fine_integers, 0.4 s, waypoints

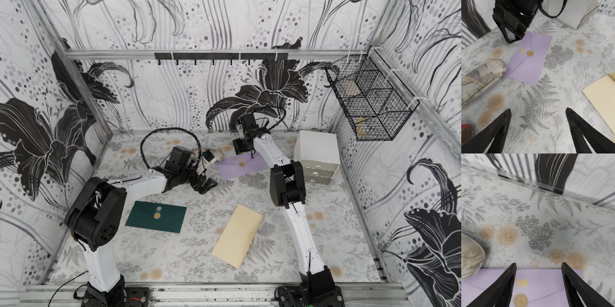R 609 -118 45, 51 16 -84, 30 -95 0, 68. L 409 31 91, 40 -61 -68, -82 -57 3, 80. Camera -126 -56 878, 64 0 -77, -1 -100 0
60853,-11816,4499,-28999,-4498,-8499,6772,40852,3094,9095,22832,-11690,9759,8030

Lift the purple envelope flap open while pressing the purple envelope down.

60828,-11865,1502,-29016,-4464,-8466,6779,40852,3094,9095,22832,-11689,9758,8106
